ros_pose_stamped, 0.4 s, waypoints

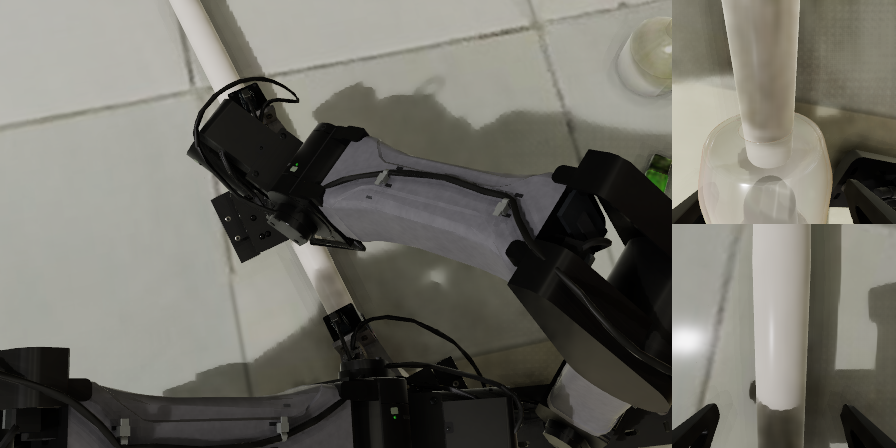R 245 44 41, 32 11 -94, 35 -94 1, 92. L 8 -52 45, 7 -19 -98, 36 -91 20, 92. Camera -31 19 850, 29 -3 -96, -10 -100 0
right_pose: {position: {x: 0.2450, y: 0.0444, z: 0.0407}, orientation: {x: -0.969, y: -0.177, z: -0.168, w: 0.028}}
right_gripper: {position: 0.0920}
left_pose: {position: {x: 0.0085, y: -0.0519, z: 0.0450}, orientation: {x: 0.977, y: 0.185, z: 0.019, w: 0.100}}
left_gripper: {position: 0.0920}

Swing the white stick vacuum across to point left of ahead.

right_pose: {position: {x: 0.2489, y: 0.0443, z: 0.0278}, orientation: {x: -0.970, y: -0.175, z: -0.165, w: 0.028}}
left_pose: {position: {x: 0.0085, y: -0.0466, z: 0.0313}, orientation: {x: 0.980, y: 0.180, z: 0.018, w: 0.083}}
